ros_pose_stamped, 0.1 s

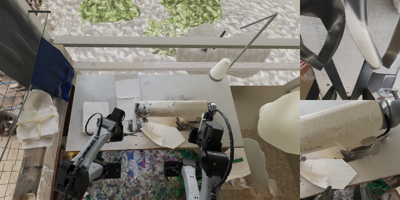R 171 -257 265, 58 -8 -81, -25 -96 -9, 41. L 192 129 70, 0 -13 -99, 100 4 0, 34. Camera 21 3 1018, 38 -5 -93, -3 -100 4
right_pose: {position: {x: 0.1714, y: -0.2566, z: 0.2651}, orientation: {x: -0.942, y: 0.133, z: -0.308, w: 0.003}}
right_gripper: {position: 0.0410}
left_pose: {position: {x: 0.1918, y: 0.1288, z: 0.0698}, orientation: {x: 0.691, y: 0.720, z: -0.045, w: 0.044}}
left_gripper: {position: 0.0342}

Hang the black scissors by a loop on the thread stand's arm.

right_pose: {position: {x: 0.1717, y: -0.2566, z: 0.2649}, orientation: {x: -0.942, y: 0.133, z: -0.309, w: 0.004}}
right_gripper: {position: 0.0422}
left_pose: {position: {x: 0.1989, y: 0.1454, z: 0.0977}, orientation: {x: 0.727, y: 0.680, z: -0.028, w: 0.092}}
left_gripper: {position: 0.0000}
